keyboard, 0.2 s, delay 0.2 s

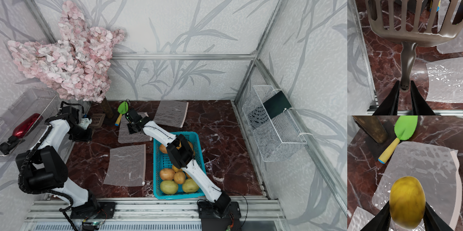R -248 833 573, -41 79 46, 87 18 46, 52. L -477 770 450, -1 98 21, 100 1 -2, 20. Camera 894, 0 78 63, 100 -1 0

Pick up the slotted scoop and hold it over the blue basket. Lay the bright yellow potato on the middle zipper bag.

R> x6 L> x6
